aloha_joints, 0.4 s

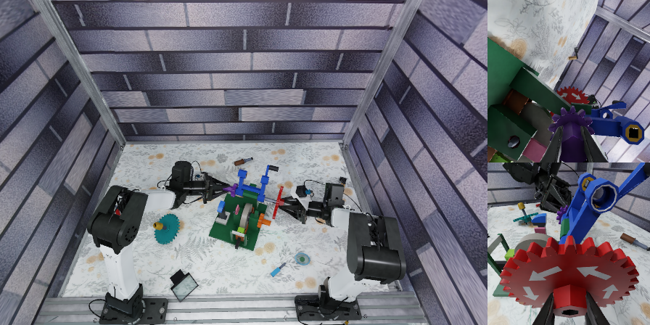R joints -8 92 36 4 -72 -51, 315 -193 127, 33 91 -25, 94 -34 1, 30. L joints -18 114 59 26 58 -91, 390 25 125, 16 -95 -26, 47 -16 87, 20. Camera -115 -36 903, 63 -1 -78, -2 -100 0
[-0.319, 1.984, 1.033, 0.448, 1.012, -1.589, 0.21, -0.146, 1.607, 0.629, 0.070, -1.256, -0.894, 0.32]

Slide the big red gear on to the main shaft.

[-0.319, 1.984, 1.033, 0.449, 1.012, -1.589, 0.00, -0.119, 1.613, 0.616, 0.156, -1.239, -0.819, 0.00]
